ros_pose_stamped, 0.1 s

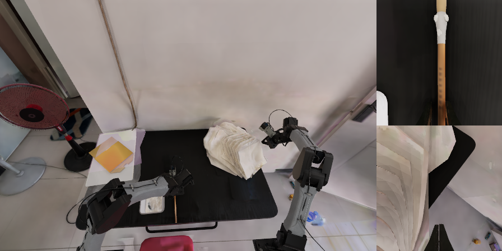R 521 -493 90, 45 34 -82, 61 -80 0, 3. L 293 67 14, 39 2 -92, 5 -100 -1, 17. Camera -74 16 894, 69 -5 -73, -6 -100 1
right_pose: {position: {x: 0.5206, y: -0.4927, z: 0.0897}, orientation: {x: -0.905, y: -0.305, z: -0.280, w: 0.095}}
right_gripper: {position: 0.0026}
left_pose: {position: {x: 0.2927, y: 0.0669, z: 0.0143}, orientation: {x: -0.980, y: -0.022, z: -0.197, w: 0.008}}
left_gripper: {position: 0.0173}

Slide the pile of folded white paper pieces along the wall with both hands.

right_pose: {position: {x: 0.5204, y: -0.4926, z: 0.0895}, orientation: {x: -0.905, y: -0.305, z: -0.280, w: 0.095}}
right_gripper: {position: 0.0013}
left_pose: {position: {x: 0.2952, y: 0.0638, z: 0.0557}, orientation: {x: -0.980, y: -0.025, z: -0.197, w: 0.008}}
left_gripper: {position: 0.0168}
